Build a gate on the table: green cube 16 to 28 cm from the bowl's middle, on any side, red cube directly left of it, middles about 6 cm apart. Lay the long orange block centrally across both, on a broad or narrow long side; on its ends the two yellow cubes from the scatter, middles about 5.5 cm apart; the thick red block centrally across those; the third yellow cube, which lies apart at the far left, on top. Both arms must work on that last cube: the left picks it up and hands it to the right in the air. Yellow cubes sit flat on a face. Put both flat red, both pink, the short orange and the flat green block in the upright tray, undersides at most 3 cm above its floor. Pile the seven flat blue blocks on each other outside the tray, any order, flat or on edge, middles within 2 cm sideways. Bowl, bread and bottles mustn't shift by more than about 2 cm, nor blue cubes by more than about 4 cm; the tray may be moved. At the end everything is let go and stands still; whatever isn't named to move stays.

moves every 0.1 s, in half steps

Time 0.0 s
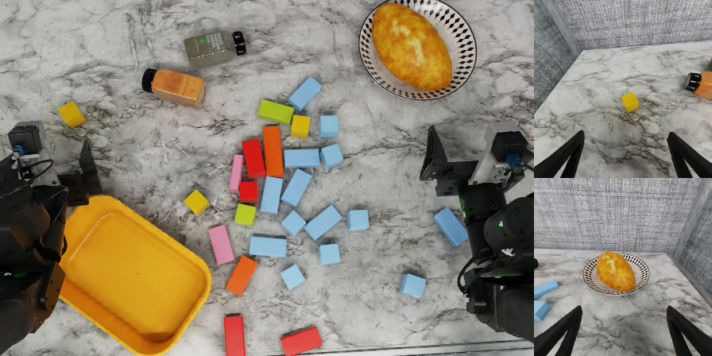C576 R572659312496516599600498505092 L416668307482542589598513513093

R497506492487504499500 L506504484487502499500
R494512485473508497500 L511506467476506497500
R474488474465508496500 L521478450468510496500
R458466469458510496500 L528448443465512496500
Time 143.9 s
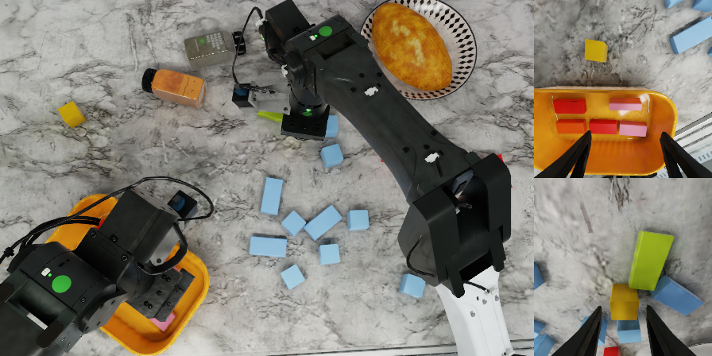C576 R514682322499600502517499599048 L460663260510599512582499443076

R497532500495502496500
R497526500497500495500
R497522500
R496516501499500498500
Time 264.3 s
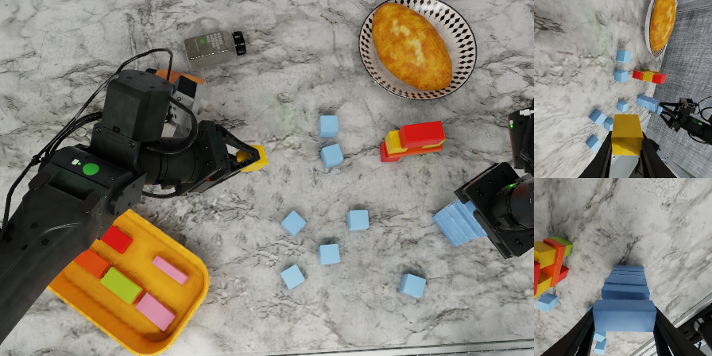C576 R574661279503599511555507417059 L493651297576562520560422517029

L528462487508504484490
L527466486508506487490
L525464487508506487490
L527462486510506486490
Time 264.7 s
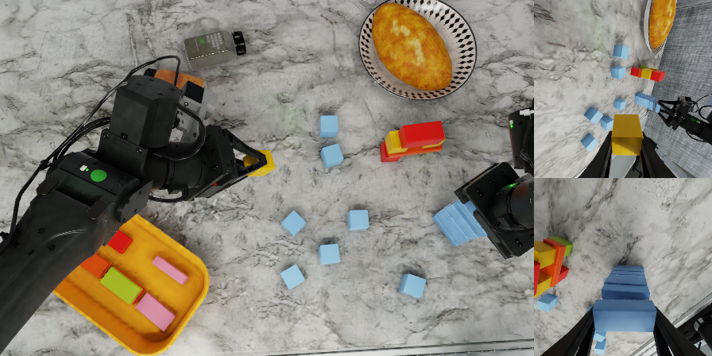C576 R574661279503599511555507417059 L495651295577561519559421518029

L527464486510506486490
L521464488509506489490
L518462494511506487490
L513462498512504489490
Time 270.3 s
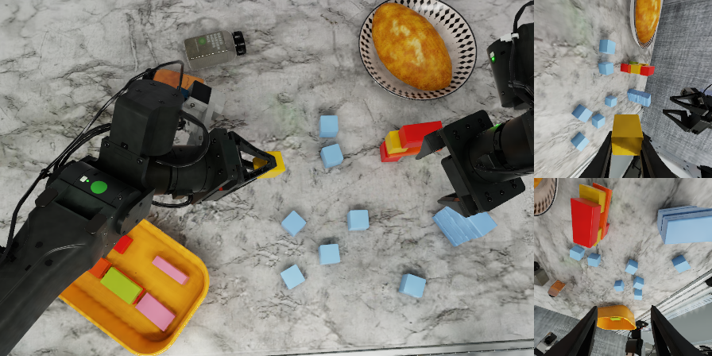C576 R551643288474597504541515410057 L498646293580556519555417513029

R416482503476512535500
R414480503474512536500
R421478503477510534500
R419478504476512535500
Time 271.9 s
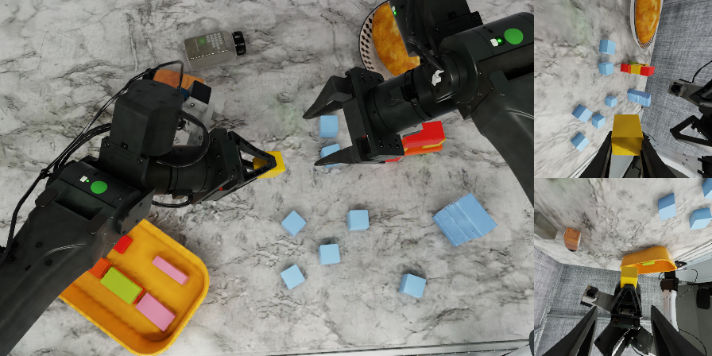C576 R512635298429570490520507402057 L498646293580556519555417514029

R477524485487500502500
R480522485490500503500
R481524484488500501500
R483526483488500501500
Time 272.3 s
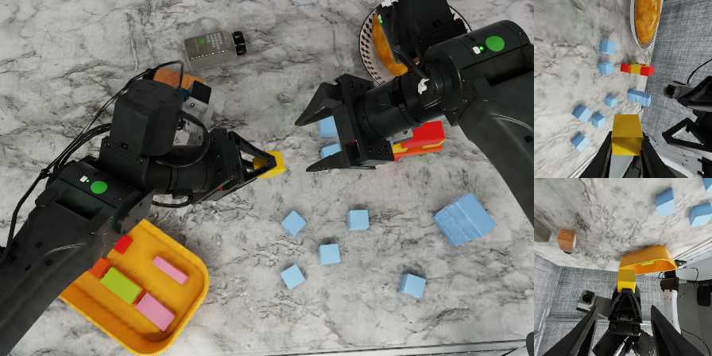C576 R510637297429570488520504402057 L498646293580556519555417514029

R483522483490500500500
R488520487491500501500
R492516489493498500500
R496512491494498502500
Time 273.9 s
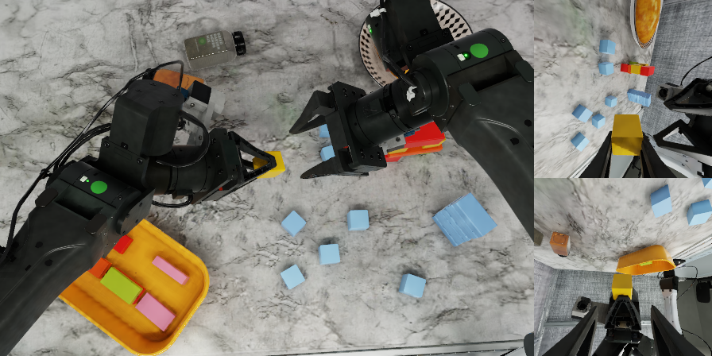C576 R508640295429569486520500402057 L498646293580556519555417514028

R496500498
R498500497
R498500497
R498500497
R496500498
R496500498
R498500497
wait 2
R498500497
R484506502503500500500
R470510507506498501500
R461516504
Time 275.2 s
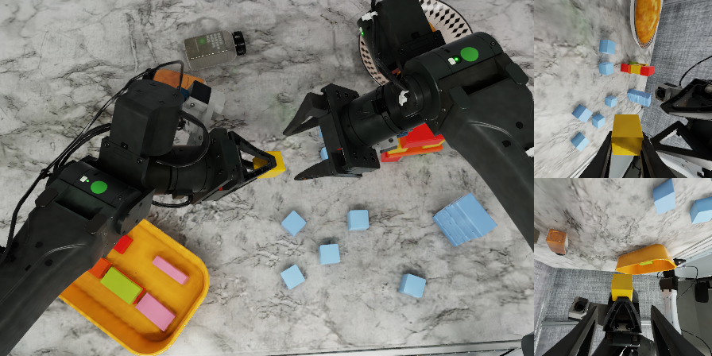C576 R505640295429569485521501402057 L498646293580556519555417514029

R464520504
R475518506
R482518506500504497500
R487516507
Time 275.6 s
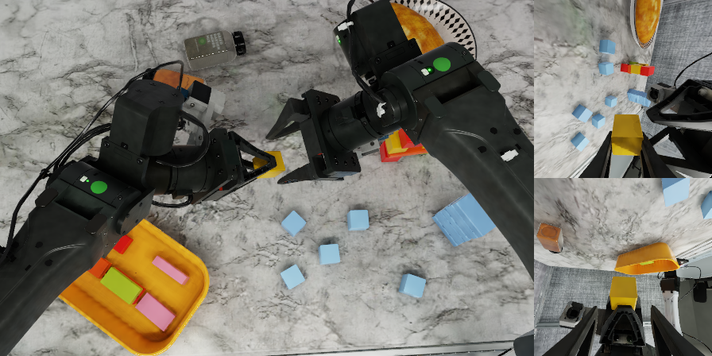C576 R500642294428568485522501403057 L498646293580556519555417514029

R491516504499502496500
R492516503
R492518503
R494514502
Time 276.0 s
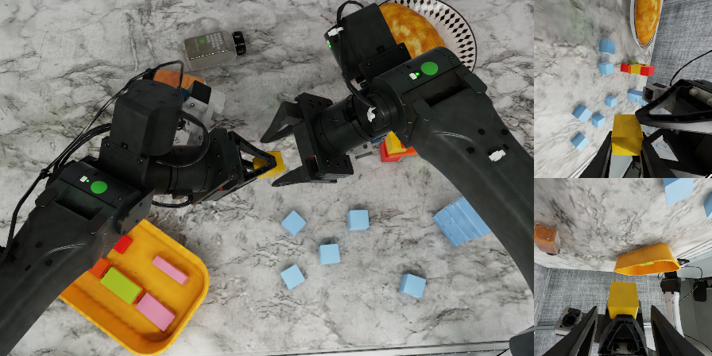C576 R499644294429568484523500403057 L498646293580556519555417514029

R494514502499502496500
R497512502
R500510503
R501508504
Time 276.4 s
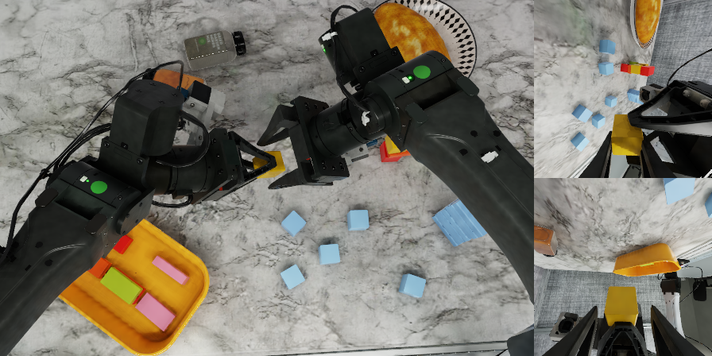C576 R498645293429568483523499403057 L498646293580556519555417513029

R502508503
R502506503
R502506503
R502504503
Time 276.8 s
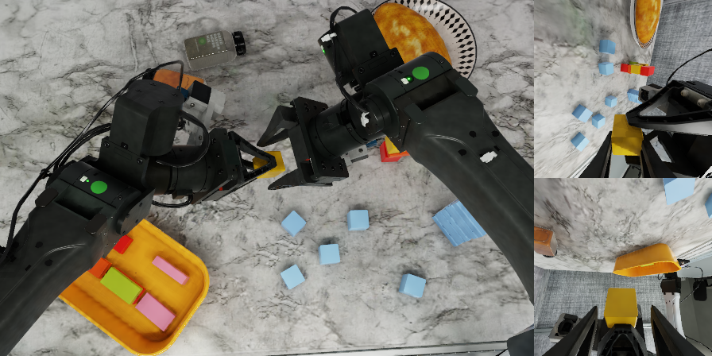C576 R498646293429568483522499403057 L498646293580556519555417513029

R502504503
R503504505
R503504505
R502504503
R502502503
R502502503
R502502503
R502502503
R502502503
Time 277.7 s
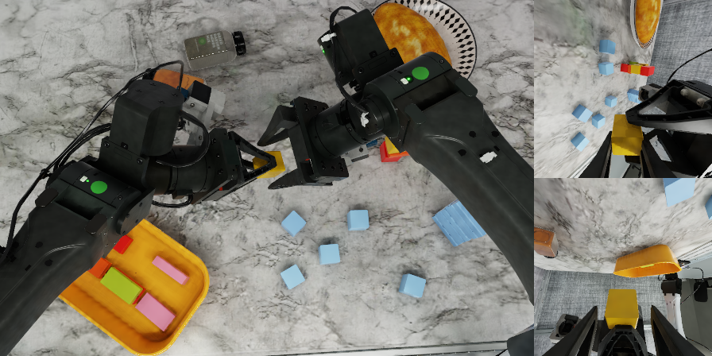C576 R498646293429569483522499402057 L498646293580556519555417513029

hold
hold
hold
hold
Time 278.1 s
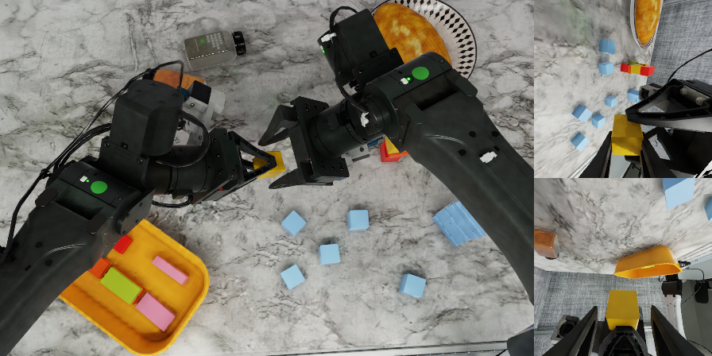C576 R498646293430569484522499402057 L498646293580556519555417513029

hold
R500500500500500500481
R500500500500500500481
R500500500500500500490
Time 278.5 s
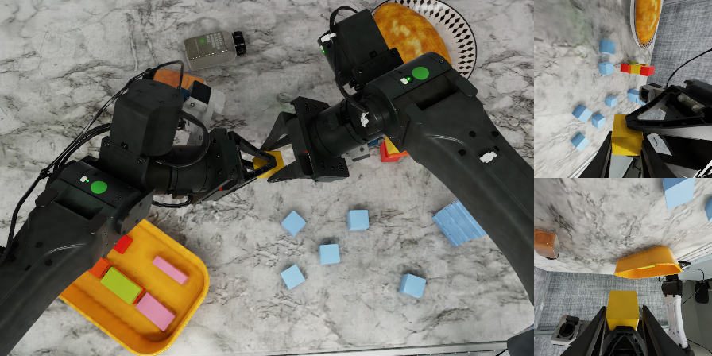C576 R498646294430569484522499402039 L498646293580556519555417513029

hold
hold
hold
R500498500500500500462
R500498500500500500462
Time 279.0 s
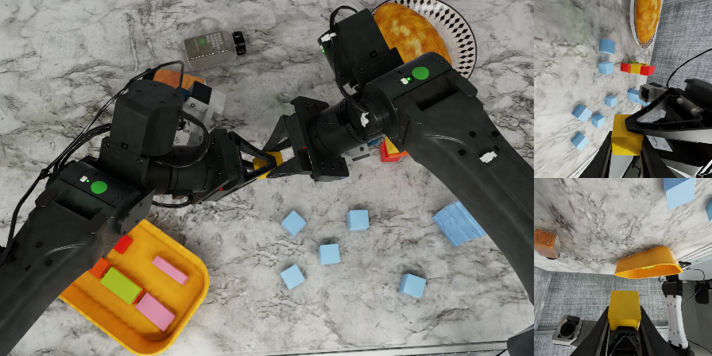C576 R498646294430570484522500402029 L498646293581556519555417514029

R499498498500500500473
R499498498500500500473
R499500498499500498473
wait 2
L500500503500500500522
L500500503502500499522
L500500503500500500520
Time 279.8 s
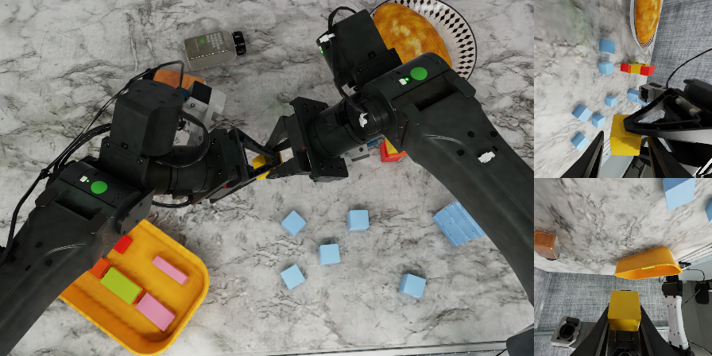C576 R498647294430570484522499402029 L498646293580556519555417513049

R500496500
R501494502
R500492503
R500494503 L499502498
R500494503 L499504496
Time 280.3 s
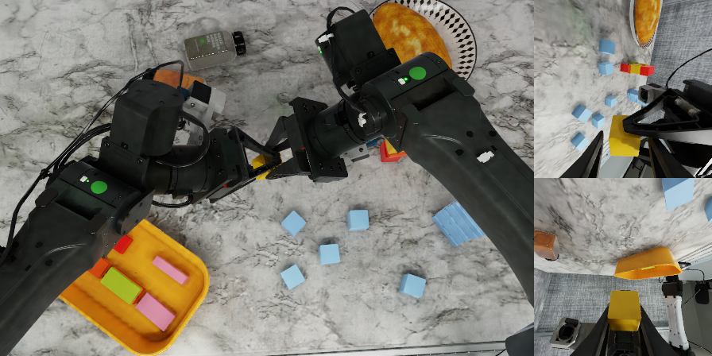C576 R498647293431570484522499402029 L498646293580556519555417513049

R501496502 L488502487494502502500
R501496502 L476498480490502503500
R502496499 L452488471490502503500
R502496496498500501490 L429472467492502503500
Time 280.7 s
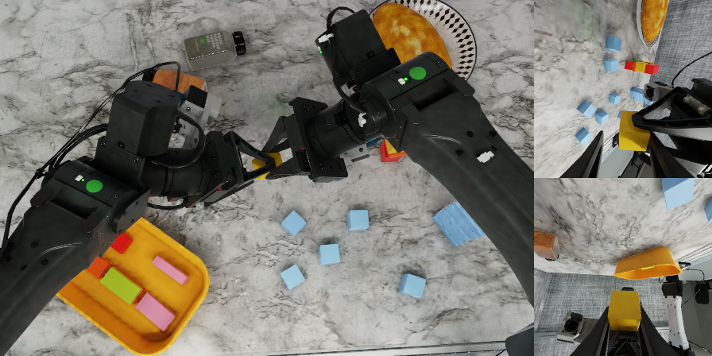C576 R498647293431570484522499402029 L496648292579558517556419516049

R504498495 L429464467
R520490493494500499490 L430476461497500517500
R534482493492500496490 L434494456495500531500
R562478500495500489490 L432504453493498545500
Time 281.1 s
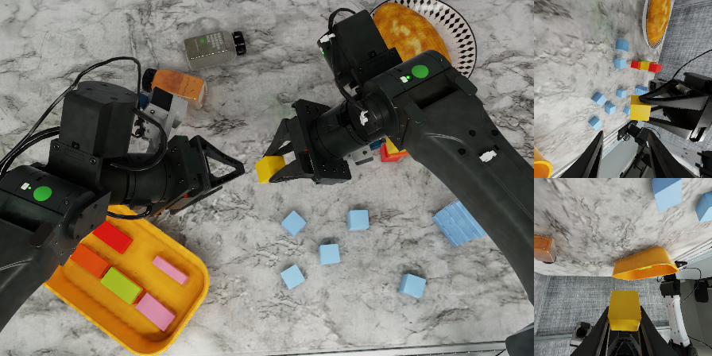C576 R500646292432571482521496402029 L485643288574564519562424517049

R583478512501502484490 L426502455495498551500
R570490509501500484490 L440502462496498540500
R575502508505500479490 L444506459495498538500
R579504510507500475490 L444510456494498536500
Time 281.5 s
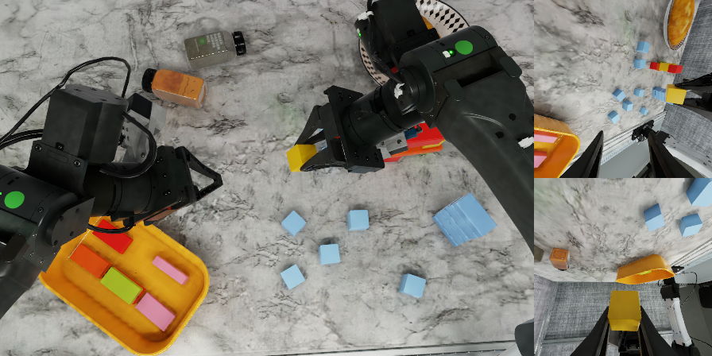C576 R510644295437577485518495402029 L477643285560578519575437519049

R585506515510500473490 L442506458495500538500
R598504523513502471490 L442498458496500540500
R601504524513500471490 L441496456496500540500
R597502522513500471490 L443498455496500540500
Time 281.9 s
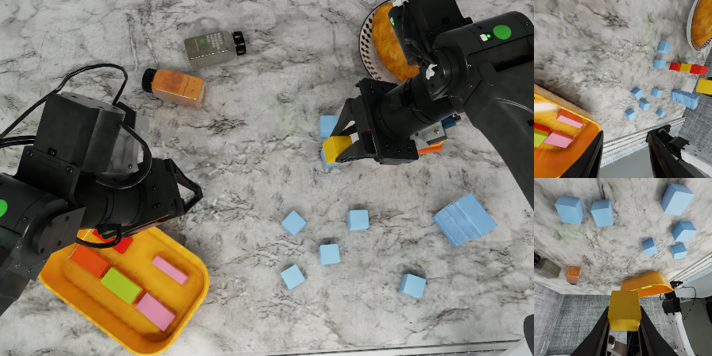C576 R523646300448585490515498401029 L470643281546587519585451520049

R598498523513500471490 L440500454496500540500
R598500523513500471490 L440500454498500541500
R598500523513500471490 L441498459496498540500
R598502523512500469490 L439496460498498541500
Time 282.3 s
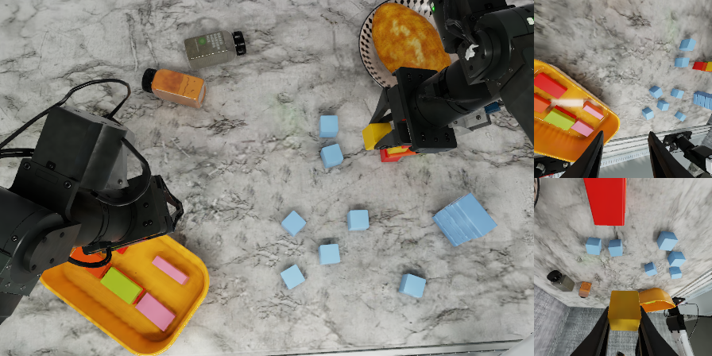C576 R537646304460591497512502401029 L464643276530594518592467521049

R599502525512500469490 L438496461498498541500
R595502526513500471490 L439496460499498540500
R570502516508500477490 L451496466498498528500
R560506516508500480490 L452494468499498530500
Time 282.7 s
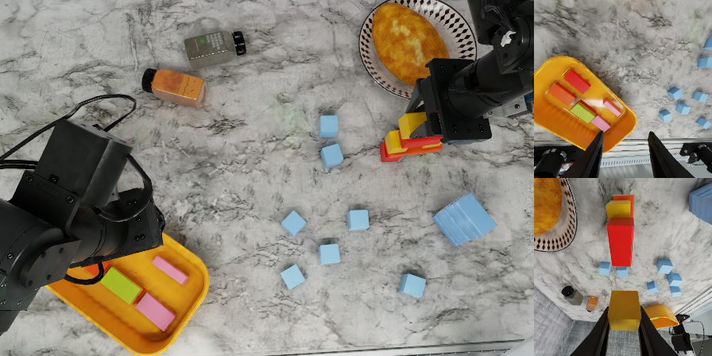C576 R549647308471596503510506401029 L458643273515597519596481521049

R553506516509500481490 L451496469498496531500
R553508519509500481490 L452496468498496531500
R548508519508500484490 L457494471497496527500
R538514512505498489490 L465492476500496520500
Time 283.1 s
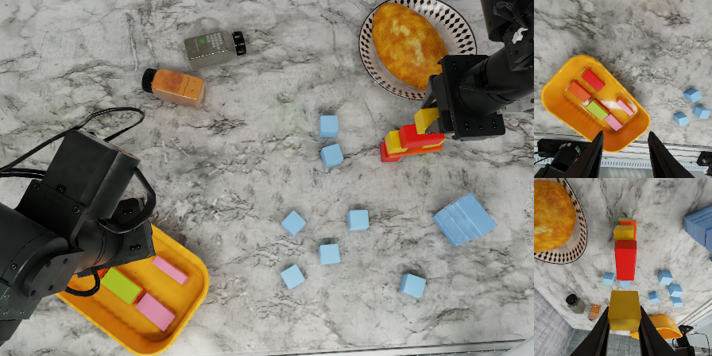C576 R554648310477597506510508401029 L454643270505598519597491521049

R526520506500498493490 L472492478499496516500
R520526500 L479492481499496513500
R518530497493498497490 L480494482500496510500
R516530496493498497490 L483494483499496508500
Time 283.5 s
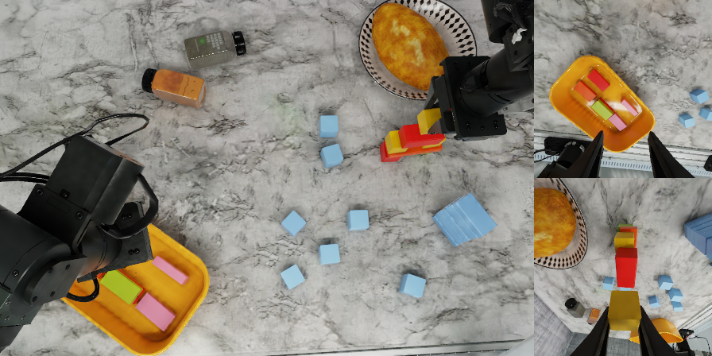C576 R556650311479598505510507401029 L453643270500598520598496520049

R518528497494498499490 L483494483499494508500
R514524495 L484494482499496508500
R512518496 L484496482497496507500
R510512497 L484494484497496507500
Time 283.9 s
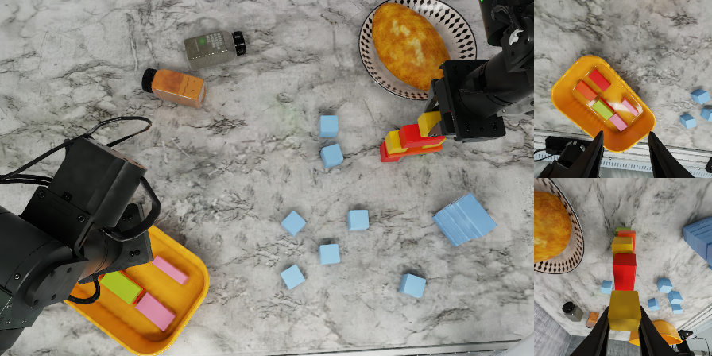C576 R557652310479598504510506401029 L453643269499598520598497521049

R510510497 L484494484497496507500
R509510496 L484496484497496507500
R509510496 L484494484499496506500
R509510496 L485494486498496504500
R509510496 L485496486498496504500
R509510496 L485496486498496504500
R509510496 L487496485498496504500
R508510494 L487496485498496504500
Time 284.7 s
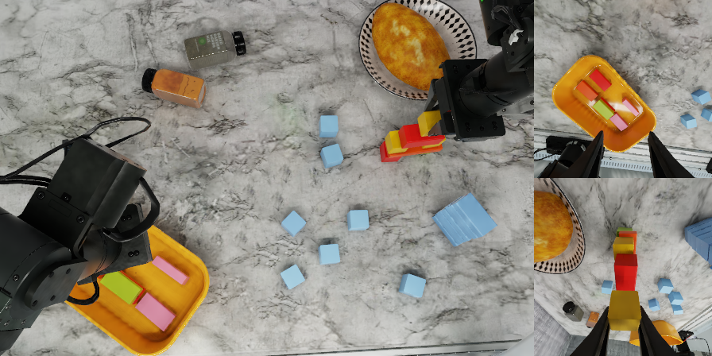C576 R557652311479598504510506401029 L453643269499598520598497521049

R508510494 L485496486498496504500
R508506494 L485496486496496505500
R508504497 L485496486496496505500
R506504498 L487496485496496505500
R506504498 L487496485498496504500
R505504497 L485496486498496504500
R505504497 L485496486498496504500
R506504498 L485496486498496504500
R505504497 L487496485498496504500
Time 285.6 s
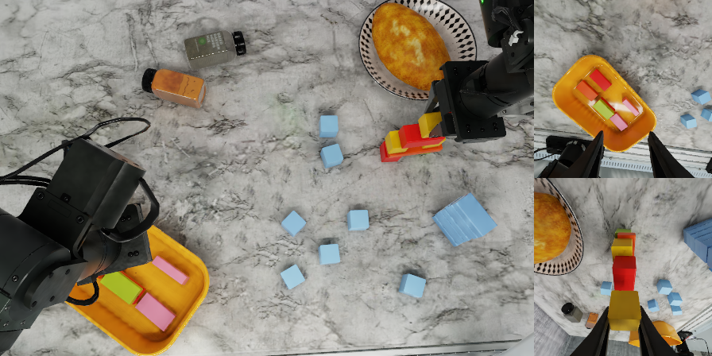C576 R557653310479598503511506401029 L453643269499598520598497521049

R505504497 L487496485498496504500
R505504497 L486498488496498505500
R505504497 L487500489496498505500
R505504497 L489500491496498505500
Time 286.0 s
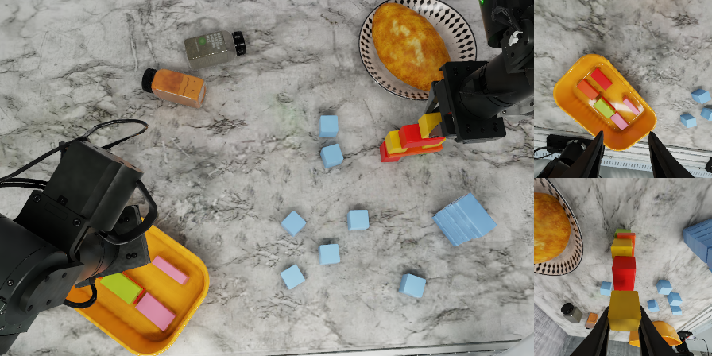C576 R557653310479598503511505401029 L452642268499598520598497521049

R506502498 L490500490496498505500
R504500499 L490500490496498505500
L489500491498498504500
L490500493
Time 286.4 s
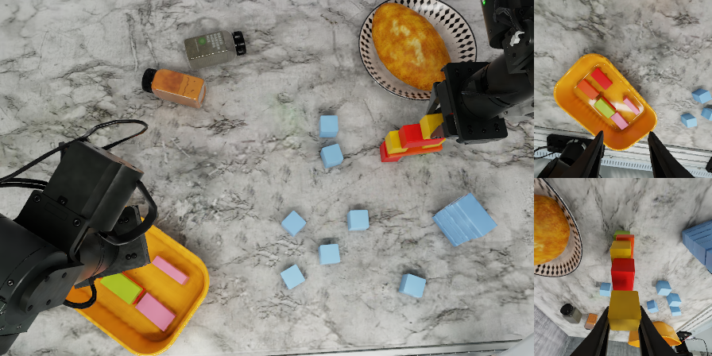C576 R558654310479598503511505401029 L452642268499598520598497521049

L490500493
R495508503498498501490 L491500491
R490518507 L490500493
R490524507494498499490 L490500493
R492528503493500500490 L490500493
R494522502493500500490 L491500491
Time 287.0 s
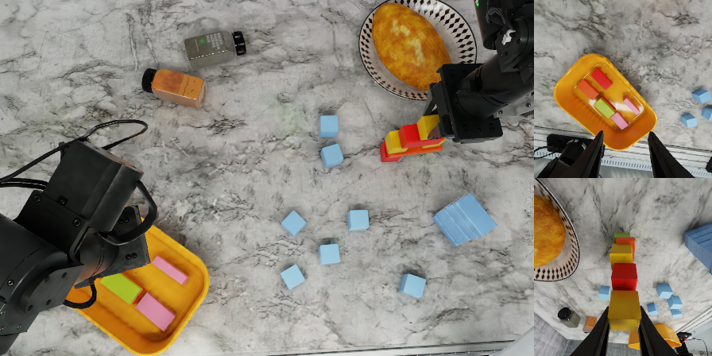C576 R558657311480598500511503401029 L452642268498598520598497521049

R496514501 L491500491
R496508501 L491500491
R496504501 L490500493
R494504499497500500520 L490500493
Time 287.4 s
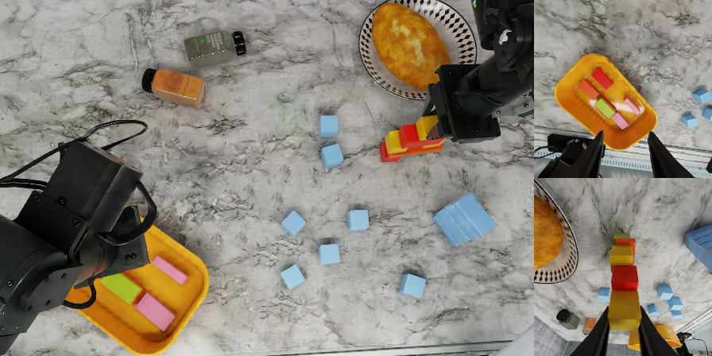C576 R558658311480598500511502401029 L452642268498598520598498522049

R494504499497500500520 L493500493
R494504499497500500518 L495502494
R494502499 L495502494
R494502499 L494502495
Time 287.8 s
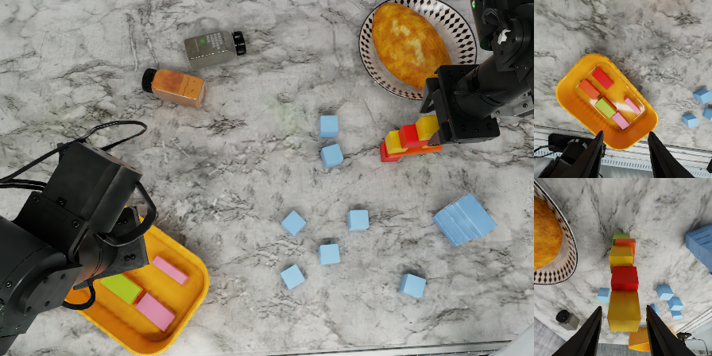C576 R558658311480598499511501401047 L452642268498598520598498522049

R494500499 L494502495
R494498499 L494502495
R494496499 L494502495
R497486495501500502500 L494502495
R497476490 L495502496
R496446481504500502500 L497502495
R497416472 L497502495
R497394492511500502500 L497502495
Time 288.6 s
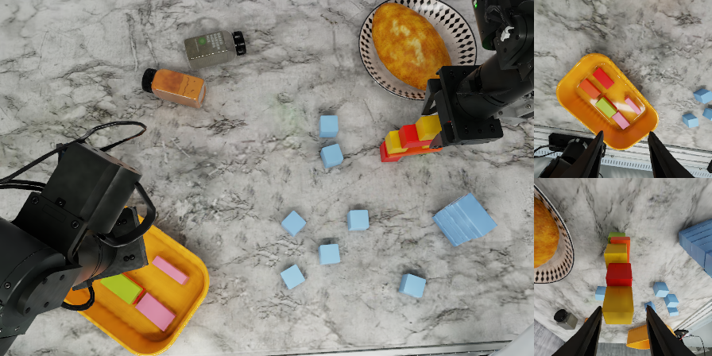C576 R558655310480598498511500401047 L451642268498598520598498522049

R494382512517500503500 L495502496
R496414508514500502500 L497502495
R497456495 L498502497
R498492484494500502500 L498502497
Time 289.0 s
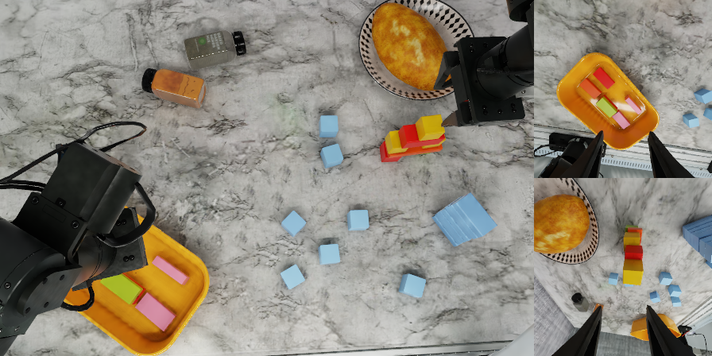C576 R558642313479598506511509401047 L451642268497598520598498522049

R498496487 L496502498
R499494491 L496502498
R497494492 L498502497
R497494495 L498502497
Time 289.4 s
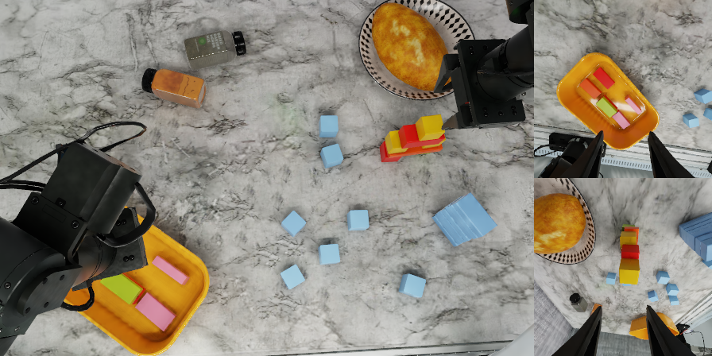C576 R557642312479598505511507401047 L451642267497598520597498522049

R497494495 L498502497
R497494495 L498502497
R497494495 L498502497
R497494495 L498502497
R498494497 L498502497
R498494497 L498502497
R498494497 L498502497
R497494495
R497494495
R498494497
R498494497
R498494497
R498494497
R499494498
R499494498
R500494500
R498494501
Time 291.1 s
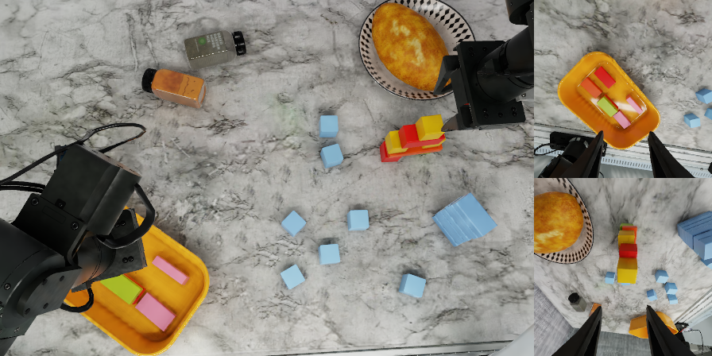C576 R557642311478598504511507401047 L451642267497598519597499522049

R498494501
R498494501
R500494500
R500494500
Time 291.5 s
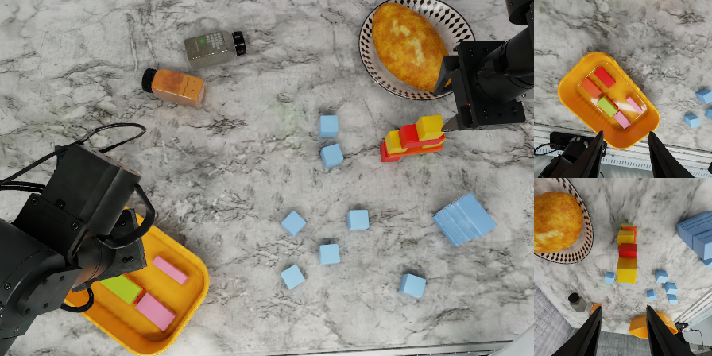C576 R557642311478598504511506401047 L451642267497598519597499522049

R500494500
R498494501
R498494501
R498494501
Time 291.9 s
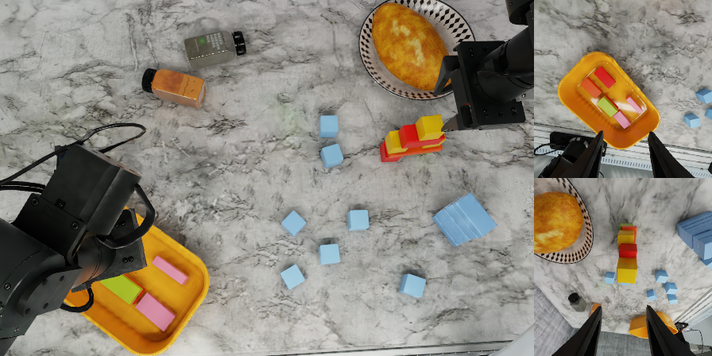C576 R557642311478598504511506401047 L451642267497598519597499522049

R501494502
R501496502
R501496502
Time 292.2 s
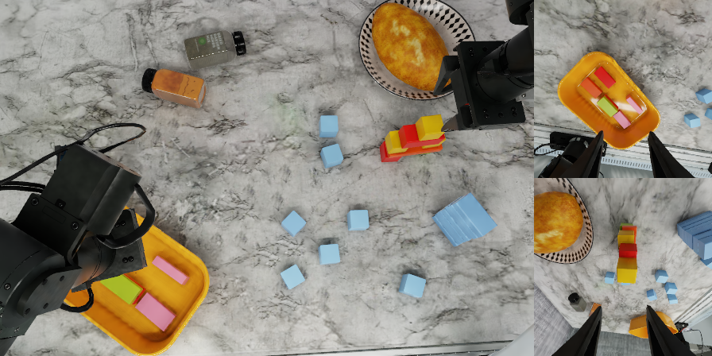C576 R557642311478598504511506401047 L451642267497598519597499522049

done
